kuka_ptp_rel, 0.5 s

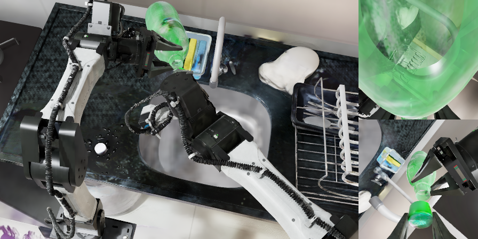R joints 52 85 80 -29 26 -104, 323 67 309, 81 32 -49, 21 63 75, 31. L joints 4 98 84 -41 66 -67, 400 100 270, 29 -90 -33, 57 -12 82, 45. Camera -94 -20 1029, 40 9 -91, 22 -98 0

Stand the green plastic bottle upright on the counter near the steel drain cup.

R: PTP_REL {A1 -0.37, A2 0.54, A3 0.32, A4 0.15, A5 -0.42, A6 0.03}
R: GRIP(0.0)
L: PTP_REL {A1 0.00, A2 0.14, A3 0.18, A4 0.31, A5 0.09, A6 -0.04}
L: GRIP(0.0)
